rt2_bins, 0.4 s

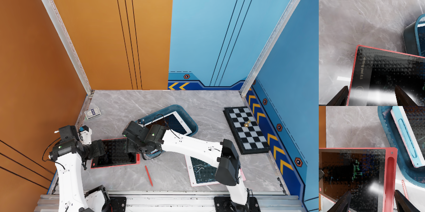R 212 170 165, 27 42 -87, 11 -91 -41, 68. L 202 341 151, 44 -16 -88, 25 -92 30, 71. Camera -126 54 875, 64 0 -77, 0 -100 0

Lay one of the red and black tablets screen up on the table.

0 110 149 128 131 129 118 74 112 142 127 124 130 120 66
